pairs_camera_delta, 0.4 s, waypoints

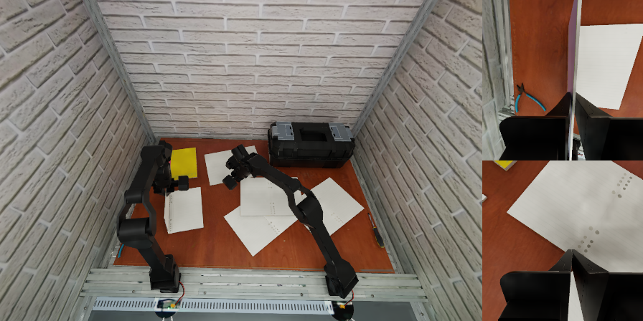R -26 75 1018, -35 26 90, 68 -59 43, 0. L -311 140 848, -16 67 72, 97 -4 25, 2. Camera 890, 1 -63 -78

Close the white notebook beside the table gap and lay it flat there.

R: position x=+2 y=-1 z=+3 rotation rx=+0.4 ry=+0.1 rz=+0.2 | L: position x=+3 y=+0 z=+1 rotation rx=-0.1 ry=-1.1 rz=+0.8 grip=-1
